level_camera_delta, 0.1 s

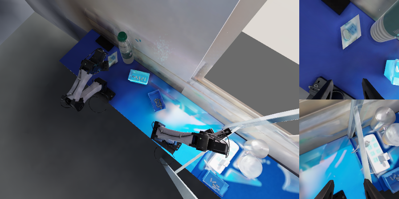R 362 1036 38, 55 81 23, 45 -5 -89, 49. L -319 1182 536, 7 90 44, 100 -7 -2, 49. Camera 1348, 0 97 24, 100 0 0

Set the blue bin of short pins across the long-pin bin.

R450532562495471512500 L464492519502492507501
